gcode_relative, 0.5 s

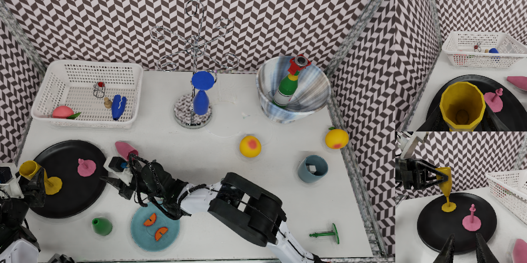R 270 239 101, 30 95 -13, 95 -30 -1, 29. L 260 431 134, 97 0 -24, 1 -100 2, 46. Camera -12 4 851, 49 -4 -87, -2 -100 3

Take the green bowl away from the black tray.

T1 G91 G1 X0.0 Y0.0 Z0.0 A0.0 B0.0 C0.0 S30.0
T2 G91 G1 X32.8 Y19.5 Z4.8 A-0.8 B0.6 C0.1 S0.2
